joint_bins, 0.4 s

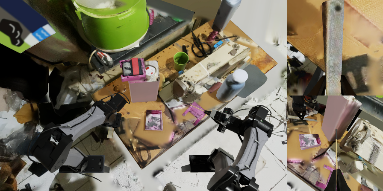R joints -37 57 43 -77 -67 -114, 194 -256 192, 54 75 -38, 84 -42 35, 2. L joints -38 86 46 -47 -3 -31, 197 174 22, 7 2 -100, -12 -99 -3, 26. Camera -68 18 1051, 37 0 -93, 0 -100 0

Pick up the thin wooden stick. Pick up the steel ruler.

162 156 169 162 121 174 0 145 129 128 130 134 183 0
